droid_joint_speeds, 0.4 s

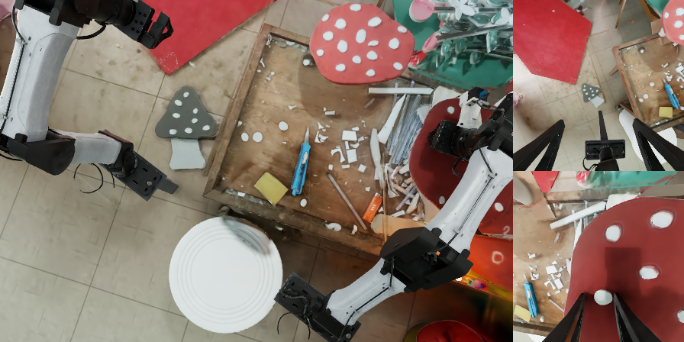R joints -1 131 128 -76 -12 -18, 491 -284 146, 21 21 -96, 32 -94 -14, 41. L joints 12 77 97 -84 7 11, 275 349 309, 44 -2 -90, -1 -100 2, 95. Camera 72 -66 1010, 12 9 -99, 60 -80 0

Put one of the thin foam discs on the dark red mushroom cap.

[0.08, -0.06, 0.05, -0.12, -0.01, -0.08, 0.56, 0.00, 0.00, 0.00, 0.00, 0.00, 0.00, 0.00]
